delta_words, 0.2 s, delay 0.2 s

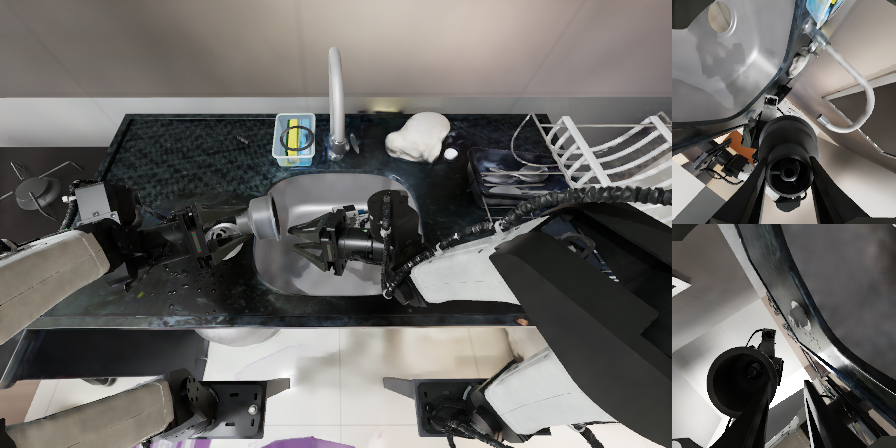R -69 461 210, -95 25 20, 12 86 -50, 35. L -155 414 219, 88 22 43, -13 -74 65, 42. Camera 559, 0 89 46, 100 -1 0

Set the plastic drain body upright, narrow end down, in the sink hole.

R left 29 up 13 away 2 tipaway 2 tipleft 2 open 1 L tipaway 0 close 4
